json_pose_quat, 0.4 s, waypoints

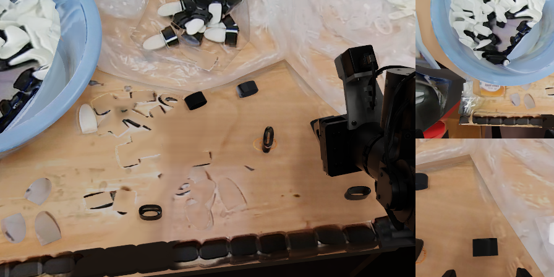R 326 -233 59, 68 8 -73, 12 -99 0, 47. L 274 282 310, 44 2 -90, 3 -100 -1, 92. Camera 2 3 699, 45 -9 -89, -11 -99 4
{"right": {"position": [0.326, -0.233, 0.059], "rotation": [0.023, -0.928, -0.053, -0.369], "gripper": 0.047}, "left": {"position": [0.274, 0.282, 0.310], "rotation": [0.007, -0.974, -0.012, -0.227], "gripper": 0.092}}

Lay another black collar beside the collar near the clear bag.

{"right": {"position": [0.331, -0.230, 0.048], "rotation": [0.036, -0.895, -0.070, -0.440], "gripper": 0.048}, "left": {"position": [0.274, 0.281, 0.310]}}
